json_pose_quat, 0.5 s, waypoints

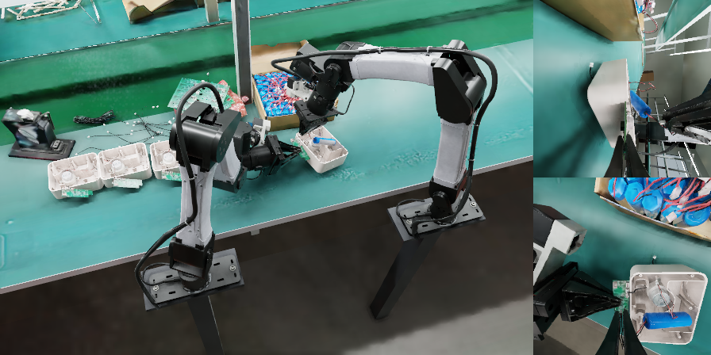R 276 -37 106, 7 30 -95, 27 -92 -27, 3. L 255 -12 57, 13 -96 -24, -9 -25 96, 2. Camera -443 269 1004, 55 -16 -82, -27 -96 0
{"right": {"position": [0.276, -0.037, 0.106], "rotation": [0.147, -0.979, -0.128, -0.053], "gripper": 0.003}, "left": {"position": [0.255, -0.012, 0.057], "rotation": [0.612, 0.787, 0.004, 0.082], "gripper": 0.002}}

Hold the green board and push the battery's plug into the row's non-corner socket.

{"right": {"position": [0.273, -0.040, 0.086], "rotation": [0.124, -0.983, -0.126, -0.046], "gripper": 0.000}, "left": {"position": [0.254, -0.012, 0.057], "gripper": 0.000}}
